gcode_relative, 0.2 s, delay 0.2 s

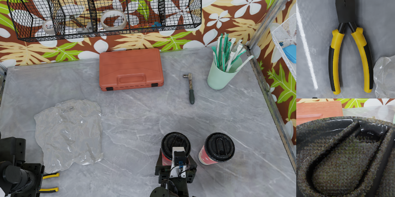R 275 -105 119, 94 -10 -32, -11 -99 -2, 76. L 240 338 72, 2 8 -100, 99 -12 1, 50. Camera 148 -7 799, 43 -6 -90, -13 -99 0

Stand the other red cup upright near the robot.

T1 G91 G1 X-3.7 Y-1.8 Z-5.2 A-0.6 B-0.5 C0.2 S74.1
T2 G91 G1 X0.0 Y0.0 Z0.0 A0.0 B0.0 C0.0 S45.7
